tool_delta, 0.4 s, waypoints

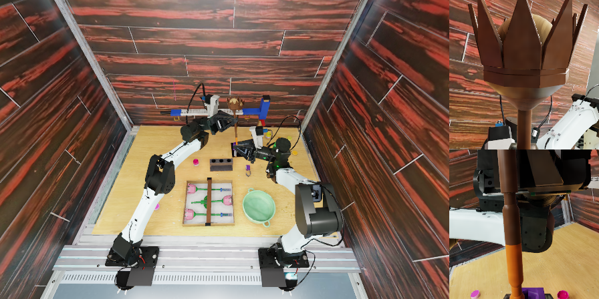R 64 576 485, -96 -5 28, 26 26 93, 20. L 48 455 511, 83 -45 -32, -44 -18 -88, 7. Camera 859, 2 78 63, 100 -2 0

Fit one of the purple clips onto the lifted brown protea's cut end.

R502500500499501499480 L484491495502495495493
